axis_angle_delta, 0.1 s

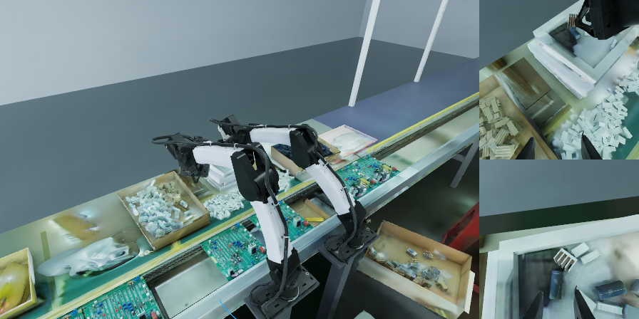R 631 -24 129, 75 -6 -66, -12 -99 -5, 27. L 496 169 174, 54 -47 -70, -65 -76 1, 42. Camera -310 550 824, 67 -48 -56, -58 -82 0

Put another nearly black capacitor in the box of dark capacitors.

right position: 1.1 0.5 -0.5; rotation: -0.11 -0.72 -0.69 3.0; gripper: 2.6
left position: 0.2 -1.4 1.3; rotation: -0.27 -0.52 -0.81 4.1; gripper: 4.1
